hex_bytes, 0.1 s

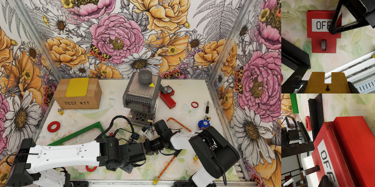R -14 825 283, -84 49 -22, 47 87 13, 0. L -65 729 217, 12 96 24, 88 1 -48, 52. Camera 883, 0 77 64, 100 1 0

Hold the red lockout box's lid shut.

800800800800800800FFF83D7E884D800800800E19
